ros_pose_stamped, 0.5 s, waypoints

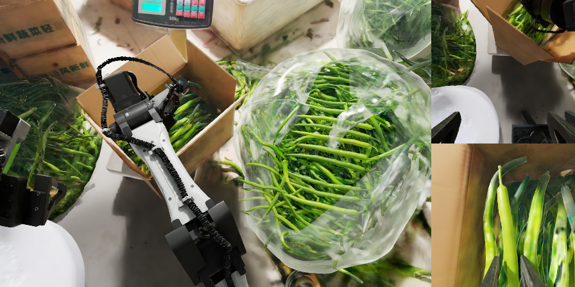R 498 205 295, 64 0 -77, -44 -82 -37, 24. L 216 308 491, 45 -3 -89, 1 -100 3, 94. Camera 140 -4 932, 42 8 -90, 19 -98 0
right_pose: {position: {x: 0.4981, y: 0.2053, z: 0.2947}, orientation: {x: -0.897, y: 0.283, z: -0.322, w: 0.102}}
right_gripper: {position: 0.0243}
left_pose: {position: {x: 0.2164, y: 0.3078, z: 0.4911}, orientation: {x: 0.972, y: 0.007, z: 0.233, w: 0.015}}
left_gripper: {position: 0.0940}

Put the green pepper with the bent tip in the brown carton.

right_pose: {position: {x: 0.4702, y: 0.1829, z: 0.4347}, orientation: {x: -0.828, y: 0.383, z: -0.356, w: 0.203}}
right_gripper: {position: 0.0250}
left_pose: {position: {x: 0.2167, y: 0.3076, z: 0.4911}, orientation: {x: 0.972, y: 0.007, z: 0.233, w: 0.016}}
